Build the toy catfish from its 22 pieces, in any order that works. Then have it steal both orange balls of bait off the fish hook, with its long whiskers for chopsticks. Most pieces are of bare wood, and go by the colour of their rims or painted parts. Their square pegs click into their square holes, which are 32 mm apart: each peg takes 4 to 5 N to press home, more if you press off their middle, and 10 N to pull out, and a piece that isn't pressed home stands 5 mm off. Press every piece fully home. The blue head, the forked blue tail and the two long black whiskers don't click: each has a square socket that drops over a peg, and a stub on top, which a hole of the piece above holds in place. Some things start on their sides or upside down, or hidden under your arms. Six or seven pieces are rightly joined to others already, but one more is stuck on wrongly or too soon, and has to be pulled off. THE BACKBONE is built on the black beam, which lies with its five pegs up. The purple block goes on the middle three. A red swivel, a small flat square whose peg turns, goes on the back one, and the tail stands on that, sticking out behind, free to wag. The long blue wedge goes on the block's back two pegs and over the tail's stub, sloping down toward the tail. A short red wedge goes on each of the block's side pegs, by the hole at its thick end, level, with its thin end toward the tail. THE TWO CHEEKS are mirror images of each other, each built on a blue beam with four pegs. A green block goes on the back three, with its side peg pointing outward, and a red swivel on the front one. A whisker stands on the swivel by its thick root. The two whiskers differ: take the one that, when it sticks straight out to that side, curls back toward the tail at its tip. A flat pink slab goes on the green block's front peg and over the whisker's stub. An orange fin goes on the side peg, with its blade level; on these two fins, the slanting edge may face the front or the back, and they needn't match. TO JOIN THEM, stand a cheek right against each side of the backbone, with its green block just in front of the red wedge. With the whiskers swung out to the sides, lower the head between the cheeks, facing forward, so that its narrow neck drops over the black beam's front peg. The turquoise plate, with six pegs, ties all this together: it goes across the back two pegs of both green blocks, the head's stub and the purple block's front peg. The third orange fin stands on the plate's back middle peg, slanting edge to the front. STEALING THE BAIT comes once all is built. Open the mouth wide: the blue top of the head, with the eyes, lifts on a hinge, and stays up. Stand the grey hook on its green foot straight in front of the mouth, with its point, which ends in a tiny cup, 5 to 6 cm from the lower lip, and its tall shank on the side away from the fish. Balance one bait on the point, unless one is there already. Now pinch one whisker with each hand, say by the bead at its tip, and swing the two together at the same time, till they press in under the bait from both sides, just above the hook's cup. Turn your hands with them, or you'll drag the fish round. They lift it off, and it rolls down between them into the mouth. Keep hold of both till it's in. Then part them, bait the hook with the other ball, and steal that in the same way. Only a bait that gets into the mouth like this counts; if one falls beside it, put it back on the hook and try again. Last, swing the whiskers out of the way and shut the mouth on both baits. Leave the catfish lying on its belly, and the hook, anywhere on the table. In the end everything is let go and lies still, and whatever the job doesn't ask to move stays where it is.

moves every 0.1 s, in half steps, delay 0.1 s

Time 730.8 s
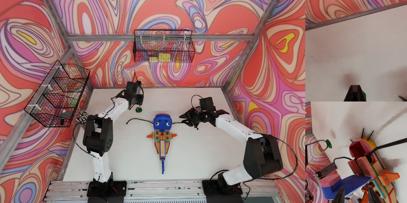C551 R540688374431565533545574450033 L483689409519573566596499474006

R471510524502500516500 L632492513502464500500
R479504511501498510500 L632490513506462499500
R484502502501498508500 L614498511506462499500
R488504497499498506500 L593508507506462501500
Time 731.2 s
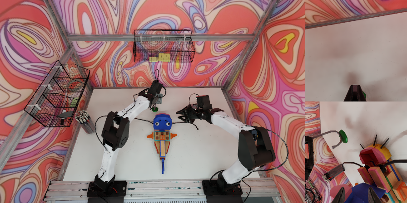C551 R537689378428560535540577450033 L515689411513570570599497485006

R487506495 L536536502502470504500
R489508495 L492556501499476506500
R489508495 L462546500497482508500
R489508495 L463526508501486506500
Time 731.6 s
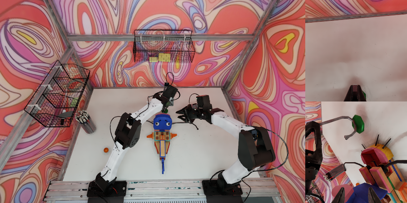C551 R537688378428560535540577450033 L520695410507571570600498492006

R489508495 L473510511502490504500
R489508495 L477502511504492504500
R489508495 L477504509502492504500
R489508495 L477504507502492504500
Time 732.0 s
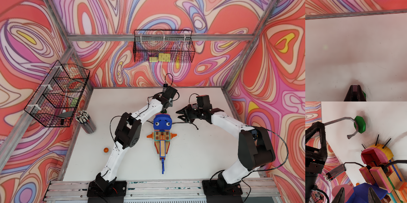C551 R537688378428560535540577450033 L519695410506571571600498493006

R491508495 L477506507502492504500
R493508495 L479506507500494504500
R498504498 L479506507500494504500
L478506505500494504500
